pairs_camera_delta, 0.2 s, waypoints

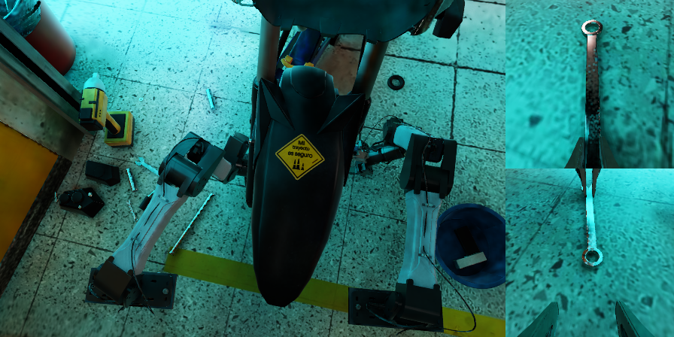R 287 -15 1157, -78 23 58, -6 -95 30, 54. L 58 11 1194, 76 13 64, 10 95 -31, 15. Camera 1165, -3 -28 -96

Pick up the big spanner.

R: position x=+0 y=+0 z=+0 rotation rx=+0.0 ry=-0.3 rz=-0.2 grip=-1 | L: position x=+5 y=+1 z=+2 rotation rx=+0.4 ry=+1.5 rz=+1.3 grip=-15
